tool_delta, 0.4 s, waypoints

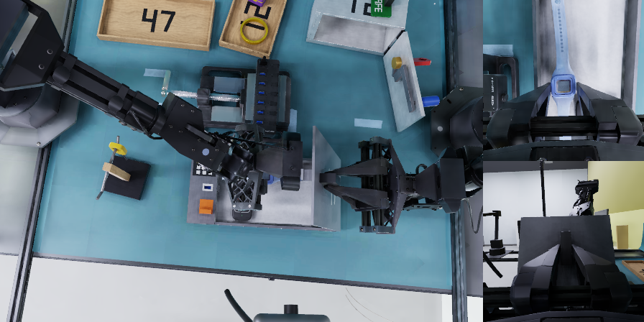R 149 578 86, -94 -34 5, 5 1 100, 14. L 51 742 122, 44 90 -1, -5 1 -100, 34. Camera 790, 1 98 20, 100 -1 0

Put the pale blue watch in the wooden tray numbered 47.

R500500500500500500494 L495489446499502500489
